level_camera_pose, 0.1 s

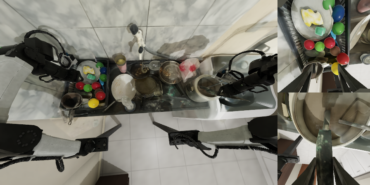R 541 458 129, 8 99 -12, 94 -3 35, 40. L -375 456 215, 1 99 15, 99 0 -11, 63. Camera 666, 3 96 27, 100 -3 0
R635615282508599488594497535040 L406614304501599515599500489063

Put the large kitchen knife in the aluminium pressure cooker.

R631621281500599483594506533000 L406614304501599516599500490063
